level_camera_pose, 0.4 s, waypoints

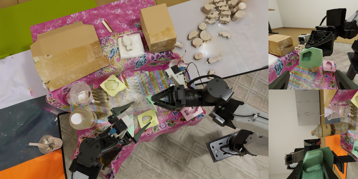R 67 629 128, -100 7 -4, 7 100 -4, 34. L 17 633 81, 79 1 61, 61 1 -79, 82. Camera 843, 0 97 25, 100 0 0
R517657282400507496507600496034 L504658270579501561561501421082

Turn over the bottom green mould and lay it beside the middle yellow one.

R517657280400506493507599492028 L506659269580501560560499420081
